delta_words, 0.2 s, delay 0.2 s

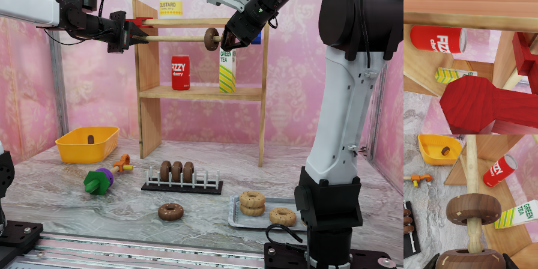R 68 -15 846, -50 54 67, 44 -51 74, 55. L -159 -19 972, 74 17 65, 9 -98 15, 13. Camera 358, 0 25 97, 100 0 0

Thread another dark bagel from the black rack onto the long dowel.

R left 26 up 5 away 15 tipaway 1 ccw 1 tipleft 1 close 12 L right 1 up 1 tipaway 0 close 13
